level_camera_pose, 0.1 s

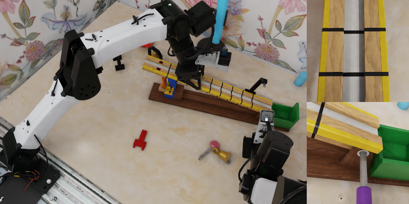R 318 664 326, 38 46 80, 92 -27 -28, 13. L 134 597 475, 43 89 -13, -28 -1 -96, 50. Camera 714, -1 83 55, 100 1 0
R579666332538546580592473472013 L533649369543589487472499404050

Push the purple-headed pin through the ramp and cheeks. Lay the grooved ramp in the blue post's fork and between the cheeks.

R580666334537547580592473473000 L533649369543589487473500404009
